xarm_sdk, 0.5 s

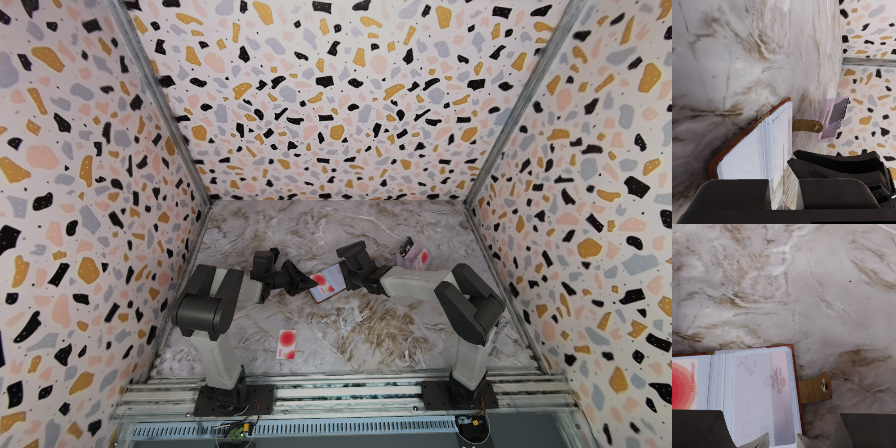R 346 -22 25, 62 30 -73, 41 -91 -2, 23. L 318 97 55, 40 -81 -43, 21 -37 90, 0. Camera -133 61 883, 66 -4 -75, -3 -100 3
right.set_servo_cartesian([345.8, -21.7, 24.6, -178.1, -43.4, 23.1])
right.set_gripper_position(266)
left.set_servo_cartesian([318.3, 97.4, 55.1, 115.4, 1.4, 27.1])
left.set_gripper_position(1)

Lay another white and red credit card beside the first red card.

right.set_servo_cartesian([343.8, -31.3, 15.7, -179.8, -41.6, 24.2])
right.set_gripper_position(276)
left.set_servo_cartesian([322.5, 104.5, 55.0, 119.0, 1.1, 29.0])
left.set_gripper_position(0)
